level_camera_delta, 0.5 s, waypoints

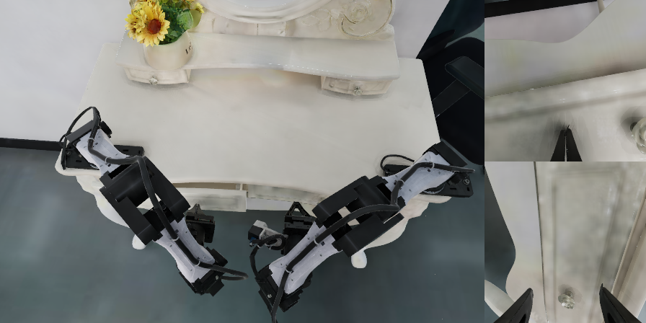R 124 830 291, 9 40 91, 2 -91 40, 64. L -134 850 319, -4 50 87, -98 -17 6, 0. Camera 908, -1 88 48, 100 1 0

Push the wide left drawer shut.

R500500500500500500501 L510488551505505500500
